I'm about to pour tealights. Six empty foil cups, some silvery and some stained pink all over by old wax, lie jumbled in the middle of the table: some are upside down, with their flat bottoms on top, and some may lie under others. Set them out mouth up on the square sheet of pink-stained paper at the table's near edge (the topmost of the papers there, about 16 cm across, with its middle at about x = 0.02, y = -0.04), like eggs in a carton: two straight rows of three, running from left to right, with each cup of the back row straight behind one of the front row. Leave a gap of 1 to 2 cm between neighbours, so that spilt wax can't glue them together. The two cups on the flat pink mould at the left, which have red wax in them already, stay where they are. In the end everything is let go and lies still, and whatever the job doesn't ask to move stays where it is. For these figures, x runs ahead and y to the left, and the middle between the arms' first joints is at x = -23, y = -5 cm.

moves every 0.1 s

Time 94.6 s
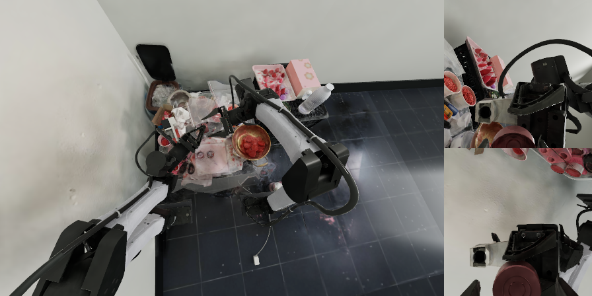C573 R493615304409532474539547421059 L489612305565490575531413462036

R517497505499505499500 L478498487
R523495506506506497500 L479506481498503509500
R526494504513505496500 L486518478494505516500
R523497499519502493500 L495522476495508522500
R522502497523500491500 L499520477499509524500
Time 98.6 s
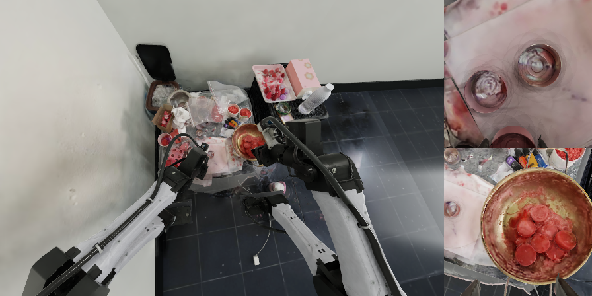C573 R545619287475586544590503544059 L485659278516592537591500460036

R504504501499500496500 L499502499
R505504501499500496500 L499502499
R504504501499500496500 L499502499
R504504501499500496500 L499502499
R504504501499500496500 L499501499
R504504501499500497500
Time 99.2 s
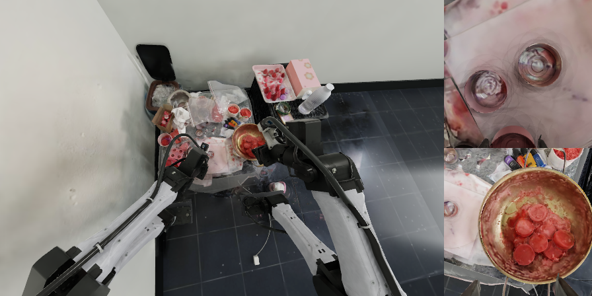C573 R545619288476586545590502544059 L485660278516592536591500460036

R504504501499500497500
R503504500499499497500
R503503500
R502503501
R502503501
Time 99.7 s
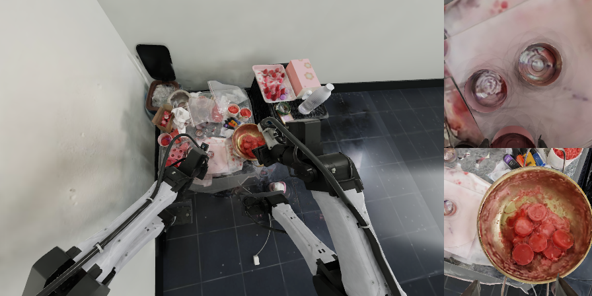C573 R546619288477586545590501544059 L485660277515592536591500460036

R503503501
R502503501
R502503501
R502503501
R502503501
R502503501
R502503501
R502503501
R502503500
R501502500
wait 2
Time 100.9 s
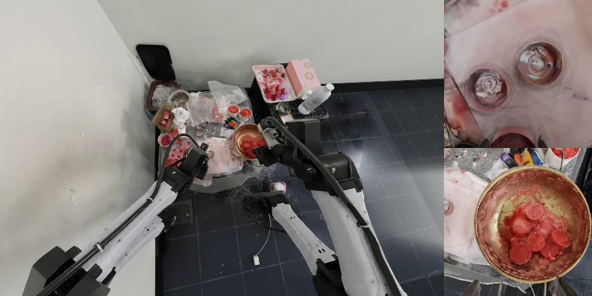C573 R546620288478587544590500544059 L485660277515592536591501460036

hold
L500504500
L500507500
L500509500
L499511499
L498513497
